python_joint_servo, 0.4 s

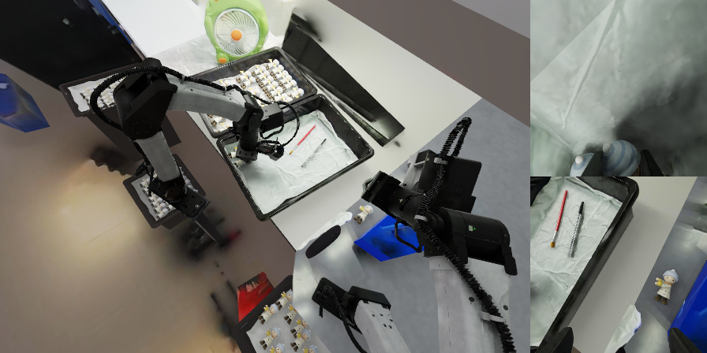R joints 19 57 62 -59 -6 20, 237 -207 226, 51 30 -81, 10 -95 -29, 70. L joints -31 96 58 -55 -2 36, 233 180 39, -2 6 -100, -92 -40 0, 27. Camera -84 -90 721, 38 24 -90, 54 -84 0
right.servo_j([0.338, 1.002, 1.078, -1.027, -0.113, 0.354])
right.gripper.move(0.070)
left.servo_j([-0.534, 1.682, 1.019, -0.959, -0.036, 0.624])
left.gripper.move(0.027)

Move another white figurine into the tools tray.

left.servo_j([-0.500, 1.624, 1.336, -1.332, -0.032, 0.645])
left.gripper.move(0.015)
